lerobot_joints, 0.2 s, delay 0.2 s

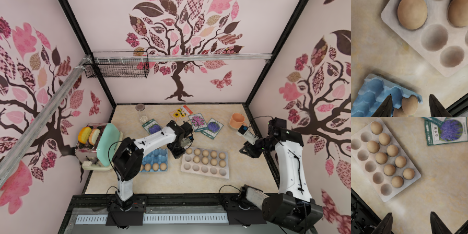R joints -21 64 67 -80 -25 -62, 211 -308 221, 33 34 -88, 70 -71 -1, 49. L joints -47 108 87 -67 1 10, 240 44 102, 1 0 -100, -84 -54 -1, 50. Camera -131 43 888, 64 0 -77, -1 -100 -1
{"right_j1.pos": -20.8, "right_j2.pos": 64.3, "right_j3.pos": 67.3, "right_j4.pos": -80.3, "right_j5.pos": -25.5, "right_j6.pos": -62.2, "right_grip.pos": 52, "left_j1.pos": -47.0, "left_j2.pos": 108.2, "left_j3.pos": 87.1, "left_j4.pos": -67.3, "left_j5.pos": 0.6, "left_j6.pos": 10.5, "left_grip.pos": 53}

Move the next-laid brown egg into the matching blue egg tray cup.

{"right_j1.pos": -20.8, "right_j2.pos": 64.3, "right_j3.pos": 67.3, "right_j4.pos": -80.3, "right_j5.pos": -25.5, "right_j6.pos": -62.2, "right_grip.pos": 52, "left_j1.pos": -53.7, "left_j2.pos": 119.4, "left_j3.pos": 102.8, "left_j4.pos": -71.7, "left_j5.pos": 0.6, "left_j6.pos": -1.9, "left_grip.pos": 52}
